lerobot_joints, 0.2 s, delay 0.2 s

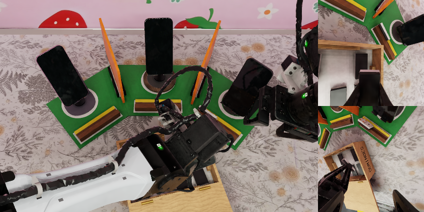R joints 9 90 84 -71 -21 20, 306 -197 207, 15 39 -91, -13 -90 -41, 76. L joints -57 110 79 -26 -17 -71, 301 -65 107, 53 -27 -80, 20 -88 43, 26. Camera 6 7 759, 53 0 -85, 0 -100 0
{"right_j1.pos": 9.3, "right_j2.pos": 89.7, "right_j3.pos": 83.6, "right_j4.pos": -71.1, "right_j5.pos": -20.9, "right_j6.pos": 20.2, "right_grip.pos": 80, "left_j1.pos": -57.4, "left_j2.pos": 110.3, "left_j3.pos": 78.6, "left_j4.pos": -25.6, "left_j5.pos": -17.5, "left_j6.pos": -71.0, "left_grip.pos": 27}

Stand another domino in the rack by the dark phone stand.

{"right_j1.pos": 11.6, "right_j2.pos": 98.2, "right_j3.pos": 89.6, "right_j4.pos": -74.4, "right_j5.pos": -27.2, "right_j6.pos": 42.1, "right_grip.pos": 80, "left_j1.pos": -62.0, "left_j2.pos": 107.6, "left_j3.pos": 65.8, "left_j4.pos": 8.9, "left_j5.pos": -29.7, "left_j6.pos": -76.0, "left_grip.pos": 20}
